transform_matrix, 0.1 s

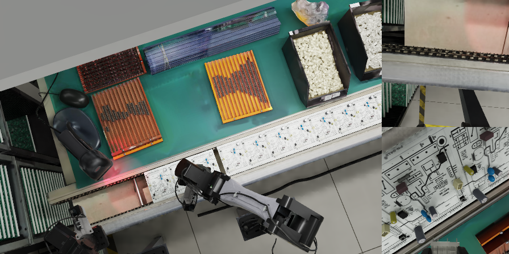R 246 -14 54, 40 27 -88, 34 84 42, 23. L 142 320 104, 17 2 -99, 9 -100 0, 30. Camera 149 -5 1337, 18 -6 -98, -33 -94 0
right matrix: -0.853 0.340 0.396 0.246 0.463 0.843 0.275 -0.014 -0.240 0.418 -0.876 0.054; gripper: 0.023
left matrix: 0.982 0.095 0.166 0.142 0.093 -0.996 0.018 0.320 0.167 -0.002 -0.986 0.104; gripper: 0.030

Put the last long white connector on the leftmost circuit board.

right matrix: -0.800 0.209 0.562 0.238 0.370 0.910 0.188 -0.007 -0.472 0.358 -0.805 0.060; gripper: 0.018
left matrix: 0.982 0.094 0.164 0.142 0.092 -0.996 0.016 0.320 0.165 -0.001 -0.986 0.104
